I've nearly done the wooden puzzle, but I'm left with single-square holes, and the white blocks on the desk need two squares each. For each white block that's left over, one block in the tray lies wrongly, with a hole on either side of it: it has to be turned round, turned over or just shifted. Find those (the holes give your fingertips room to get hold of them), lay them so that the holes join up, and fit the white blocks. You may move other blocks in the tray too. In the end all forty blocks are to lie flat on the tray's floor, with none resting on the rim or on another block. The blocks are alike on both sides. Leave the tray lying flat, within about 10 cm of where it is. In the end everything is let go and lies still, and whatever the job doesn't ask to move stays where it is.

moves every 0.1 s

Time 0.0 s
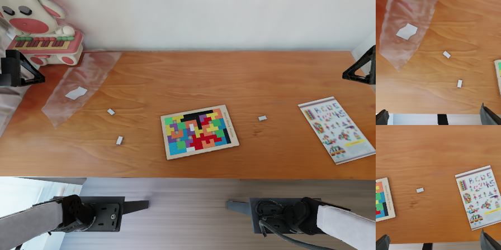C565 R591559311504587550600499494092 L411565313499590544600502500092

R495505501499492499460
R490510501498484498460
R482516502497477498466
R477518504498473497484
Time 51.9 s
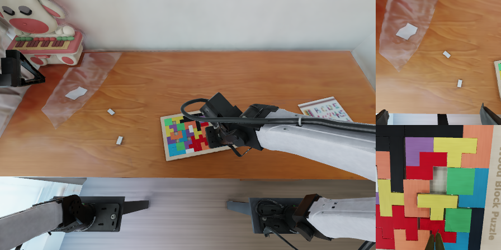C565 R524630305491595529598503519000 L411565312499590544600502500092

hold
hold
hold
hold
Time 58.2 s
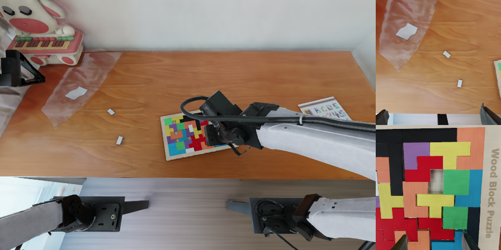C565 R524629306492595531599503517054 L411565312499590544600502500092

hold
hold
hold
hold
R511490502501500500538 L502510504499505501460
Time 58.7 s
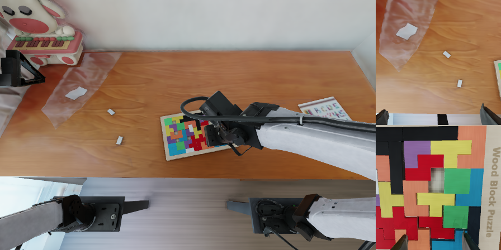C565 R524629305492595530599503517064 L411565313499590544600502500082

R522480505501500500538 L503520508498509502460
R530472509501500501518 L505529510496513502469
R521480508 L505524506496511502488
R521483508502498502500 L507527509496512501494
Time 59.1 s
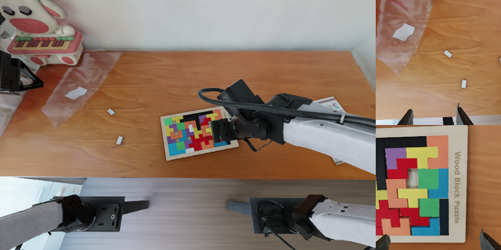C565 R533622307492595530599503515092 L411572315500591542600504492042

R525483509501498502500 L509533512497513501500
R534481510 L510540514496514501500
R524487507501498501500 L510533509495512501500
R523488508502496501500 L510533509496511501500
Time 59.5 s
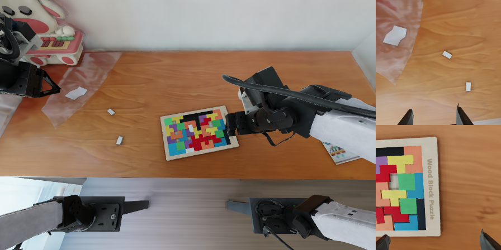C565 R543616310491594532599504514092 L413582319502592540598506482041

R527487508502497501500 L510534512497512501500
R535485509502497501500 L511541512496512501500
R525489507502497500500 L510533508496510500500
R524489508502496500500 L510533507496510500500
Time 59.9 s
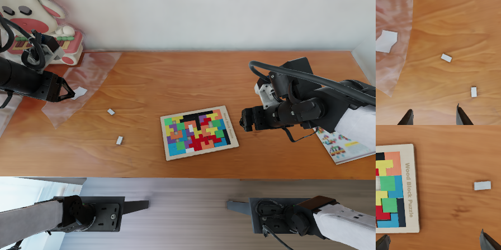C565 R555613312492594533599504513092 L414592323504593538596507473041

R528487509502496501500 L510534510497511500500
R535483512504497501500 L511542511496512500500
R523483513505496501500 L510535506495510500500
R522482514506495501500 L511534506496510500500
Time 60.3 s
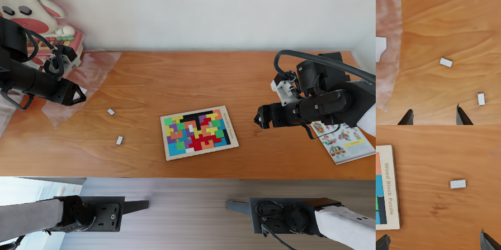C565 R566610313492594534599504513092 L416602327506593535593507465041

R527481515505495501500 L511534509497511500500
R535479516506497500500 L512541510496512500500
R524482515506496500500 L510535505495510499500
R524483514507495500500 L511536505496511499500
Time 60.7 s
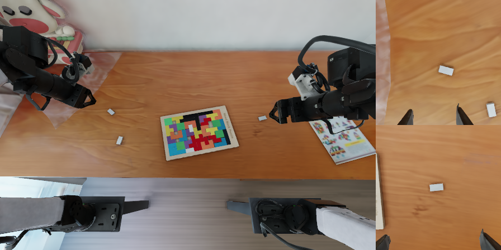C565 R577606316492592538599503513092 L417612330508594533590508457041

R527483514508496499500 L511537508497512500500
R531481515508497498500 L512541507496513500500
R522483514507496499500 L511535502495511500500
R511487512506496499500 L510528501497511499500
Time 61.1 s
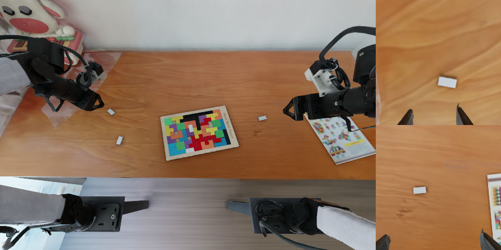C565 R586603318494590542599501513092 L418622334510595530585508449041

R502492510504496500500 L509524502498510499500
R500494509503497501500 L509524501497510499500
R500494509503499501500 L509523499496509499500
R501494509 L509520499497508499500
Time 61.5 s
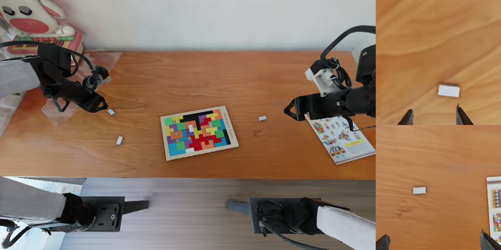C565 R586603318493590543599501516092 L419627335511595528582507443041

R501494509 L508517500498508499500
R501495508 L508516499498507499500
R501497506 L508516498498507499500
R500501503 L508516499498506499500
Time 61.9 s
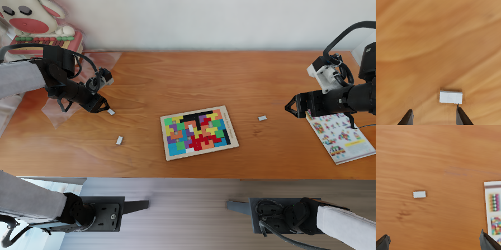C565 R586601320492589545599501516092 L419630336512595528579508439041

L508514498498506498500
L508512496497505498500
L507509496498504498500
L507508497498503498500
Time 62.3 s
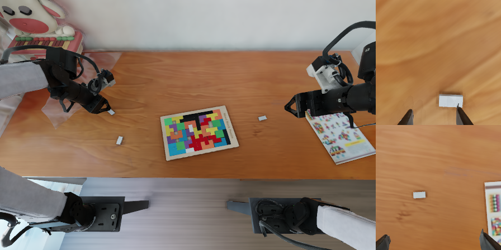C565 R586601320492589545599501516092 L420632336513595527577507437041

L507507497498503498500
L506507497498502498500
L505506497
L504504498
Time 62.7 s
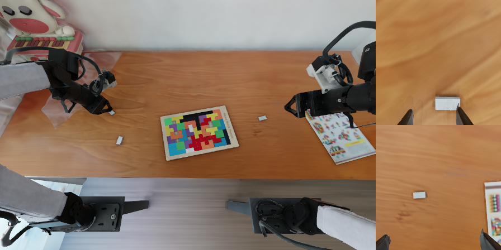C565 R586601320492589545599501516092 L421633336514596526577506436041

L502503498
L501502499
hold
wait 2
L502503498
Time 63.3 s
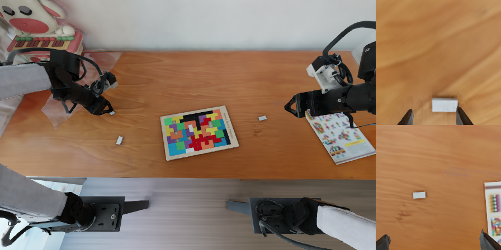C565 R586601320492589545599501516092 L421633335515596525576505436041

L505505496499501500500
L506506494497501500500
L504503497
L502504497
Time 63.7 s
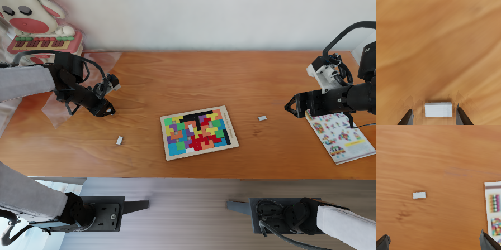C565 R586601320492589545599501516092 L423635334516596524575504434041

L500506497497499500500
L500505497
L499505498
L499503498
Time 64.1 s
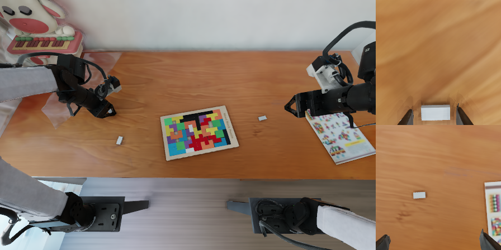C565 R586601320492589545599501516092 L423637334516596521575502434041

L499502498
L499502499
hold
hold
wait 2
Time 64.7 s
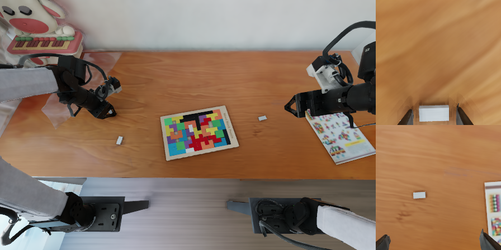C565 R586601320492589545599501516092 L423638333516596521575502434041

L499499500499499501482
L499499500499499501482
L499499501499499501491
L499499501500499501495
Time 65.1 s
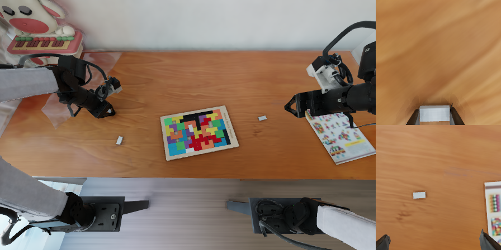C565 R586601320492589545599501516092 L423638333516596521575502434029

L499499501500499501495
L499499501499500501495
L499499501500500500505
L499499502
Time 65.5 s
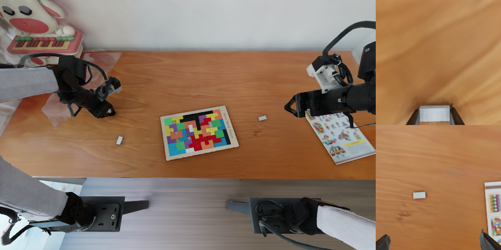C565 R586601320492589545599501516092 L423638333516597521575502434029

hold
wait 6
L500496501
L500493502502500500500
L500489502503500500500
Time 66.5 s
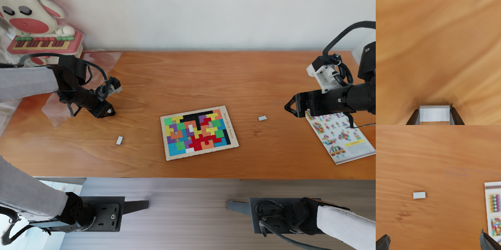C565 R586601320492589545599501516092 L423638333516597520575501434029

L500486503505500501500
L500482504506500501500
L499478504507500501500
L514477502506504502500
L529478499503509503500
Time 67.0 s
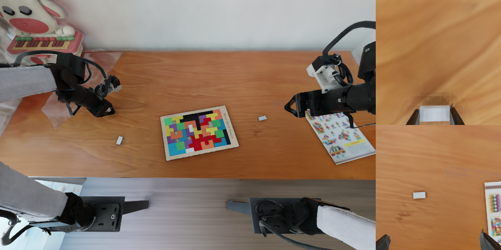C565 R586601320492589545599501516092 L425635333515597521574503433029

L539480497501512503500
L541480500503511503500
L539482501504508503500
L541483499503507503500
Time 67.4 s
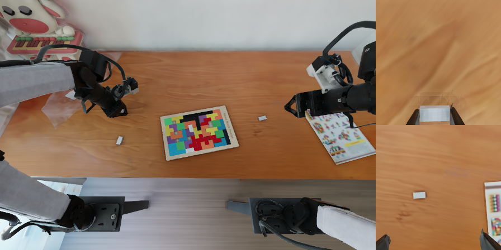C565 R586601320492589545599501516092 L439633330515598516563503423029

L527484501503504502500
L527486502503503502500
L531488500502503502500
L540490497502505502500
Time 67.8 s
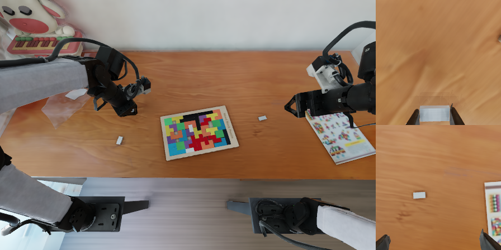C565 R586601320492589545599501516092 L450630330514598515557505418029

L529493498502503502500
L527497497500502502500
L531498497500502503500
L541497497500504503500
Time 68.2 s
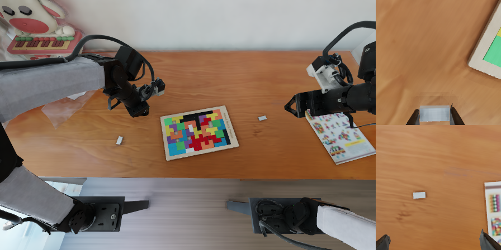C565 R586601320492589545599501516092 L461630328513598514552505415029

L530496497501502502500
L528496498501502502500
L531496498501502502500
L540497497501504502500
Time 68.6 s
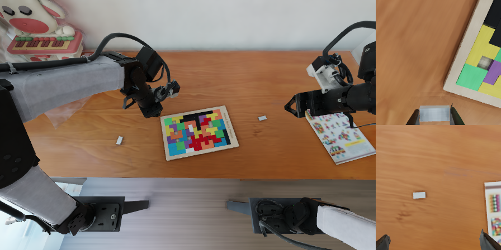C565 R586601320492589545599501516092 L472630327511599512547506412029

L529498497501503501500
L528498497501502502500
L532498497501503502500
L541498497502504502500
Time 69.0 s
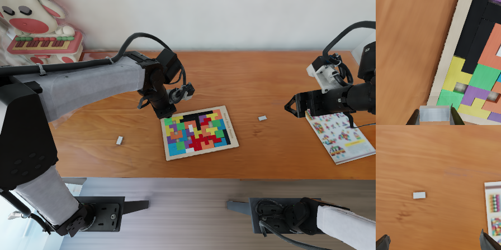C565 R586601320492589545599501516092 L483630325510599511542506409029

L530498496501503502500
L529498497501503502500
L532498498502503502500
L541499497502505502500
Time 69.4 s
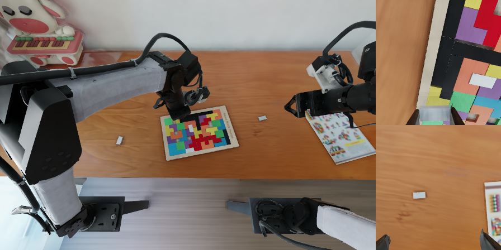C565 R586601320492589545599501516092 L494630324509599510536506407029

L530499496501504502500
L530499497502504502500
L532499498502505503500
L537500498503506503500
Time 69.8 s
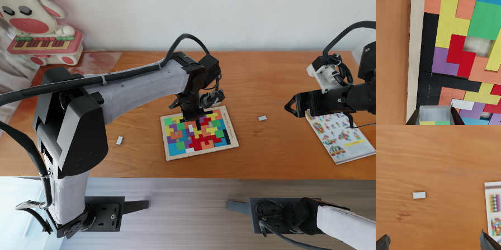C565 R586601320492589545599501516092 L505631322506599509529507405029

L530501496502505502500
L524501497502505502500
L519500500503504502500
L519501500503505502500
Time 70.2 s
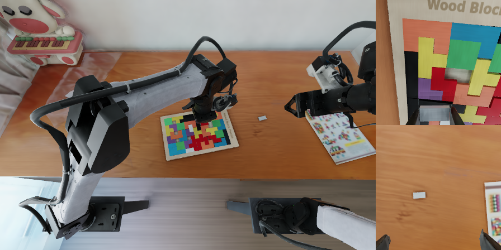C565 R586601320492589545599501516092 L513632321505599509524508403029

L517501498502505502500
L514501498502505502500
L512501499502504501500
L510500500502504501500
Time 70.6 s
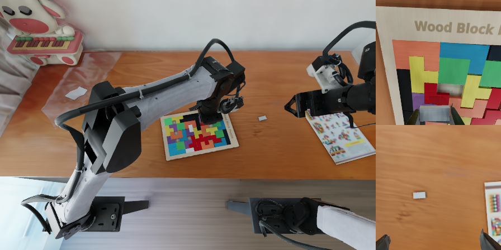C565 R586601320492589545599501516092 L518632320504599509520509402029

L510500499502505502500
L510500499502505502500
L510501499502505501500
L507500499502504501500
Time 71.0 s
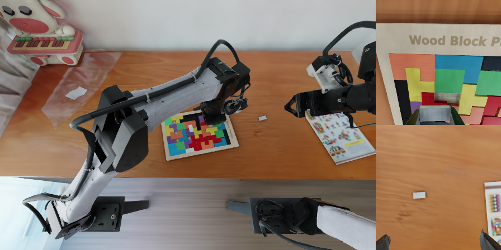C565 R586601320492589545599501516092 L520633320503599510517509402029

L503499499502503501500
L502499500
hold
L501499499
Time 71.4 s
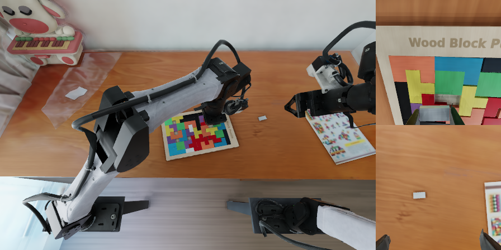C565 R586601320492589545599501516092 L520633320503599510516510402029

L501499499
L501499499
hold
hold
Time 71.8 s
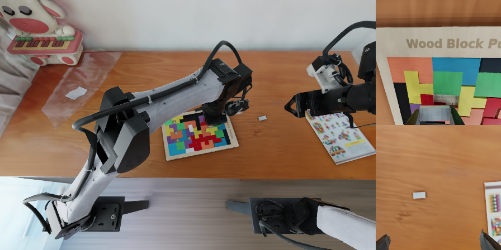C565 R586601320492589545599501516092 L521633320502599511515511402029

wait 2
L502501497
L502503495499499501500
L503505493
L503505495
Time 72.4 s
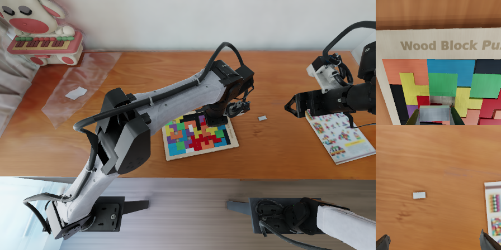C565 R586601320492589545599501516092 L522633319502599511513511401029

L501506498
L499507499499498502500
L498509500498498502500
L498510500498498502500
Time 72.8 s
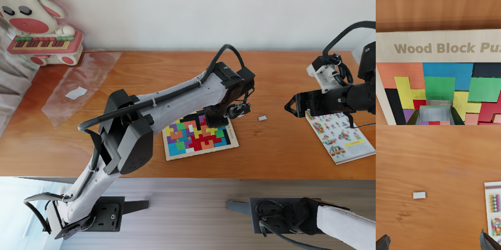C565 R586601320492589545599501516092 L522635318501599510513510401029

L499507500
L500503500
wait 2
L500502501
L500502501
L500502501
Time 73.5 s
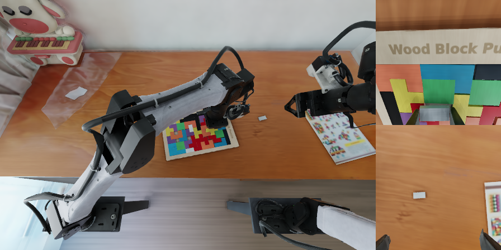C565 R586601320492589545599501516092 L521636318500600510513510401029

L500502500
hold
hold
hold
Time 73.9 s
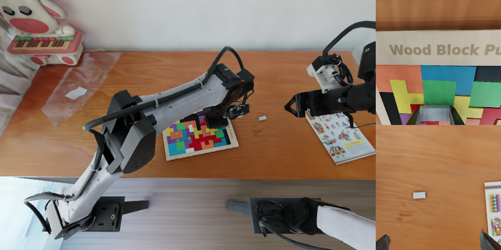C565 R586601320492589545599501516092 L522636318500600510514510401029

L500501499
L502500497
L503500496499499500500
L504500495
L504500496
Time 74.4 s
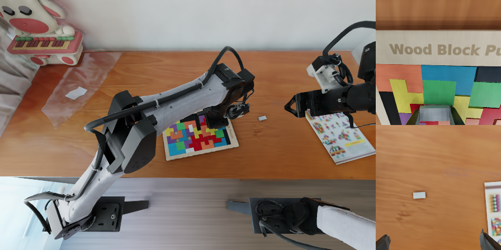C565 R586601320492589545599501516092 L522636318499600509516509402029

L504500496
L503500497
L503500497
L503500497
L503500497
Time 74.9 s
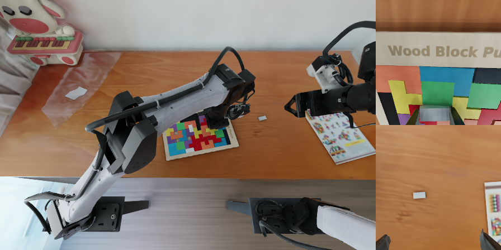C565 R586601320492589545599501516092 L522636318499600509516509402029

L502500498
L501499499
L501499499
hold
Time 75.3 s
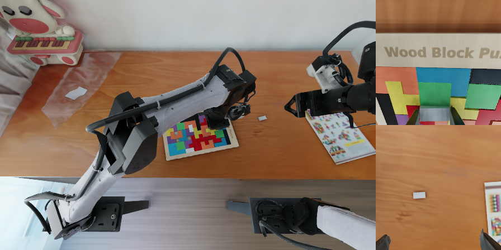C565 R586601320492589545599501516092 L522636317499600509515509402029

L501499500500500500514
L500499500500500500512
L500500500500500500506
hold
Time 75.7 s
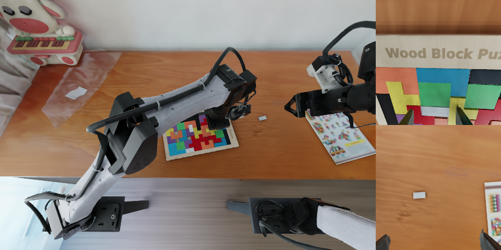C565 R586601320492589545599501516092 L523636317499600509515509402040

hold
hold
L500498500
L500495500501499500500
L502492501501500498500
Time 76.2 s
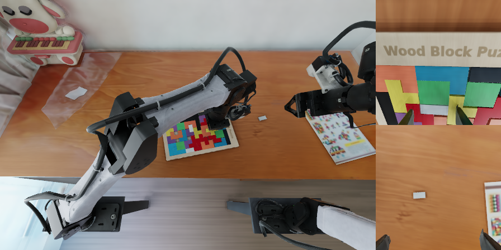C565 R586601320492589545599501516092 L522636317499600509515509402040

L502489501502500498500
L501486501502500498500
L501482502503500497500
L501482502503500497500
L501482502502500497500
L501482502502500497500
L501482502503500497500
L502482502503500497500
L501482502502500497500
L501483501502500497500
L501486501502500498500
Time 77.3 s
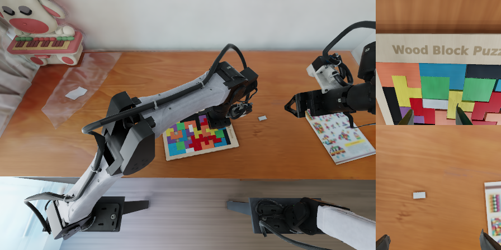C565 R586601320492589545599501516092 L523632317501599511516510402040

L499492500
hold
L498504499
L498505499
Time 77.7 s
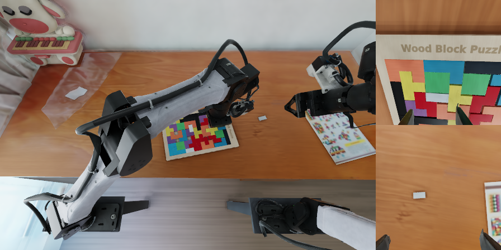C565 R586601320492589545599501516092 L523630317502599511516511402040

L498504499
L499504499
L499504499
L499503500
L499503500
L500503500
L500503500
L498501499501492500500
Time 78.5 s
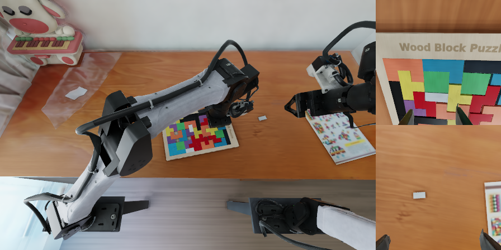C565 R586601320492589545599501516092 L523631317501599511516510402040

L495499498502484499500
L493496496504478498500
L494486498507475496500
L494480499509474494500
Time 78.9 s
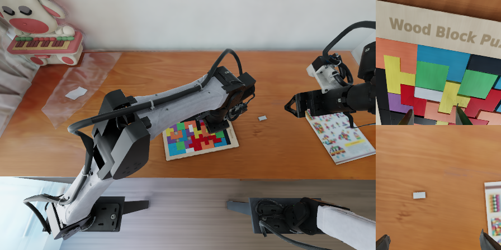C565 R586601320492589545599501516092 L519633314497599511534512407040

L492480500509473494500
L489485499509472495500
L487489499509472495500
L486490498509472494500
